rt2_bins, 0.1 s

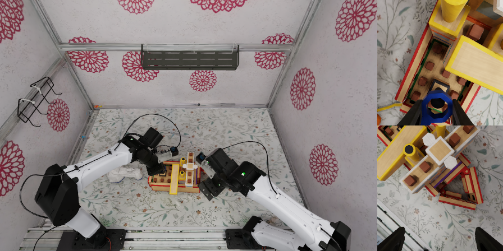R 172 -139 172, 32 30 -90, 69 -72 0, 91. L 262 66 112, 13 -31 -94, -93 -37 -1, 38. Camera -130 -65 890, 63 1 -77, 0 -100 -1

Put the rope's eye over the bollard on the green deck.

0 128 128 128 128 128 128 1 128 128 124 128 128 128 255
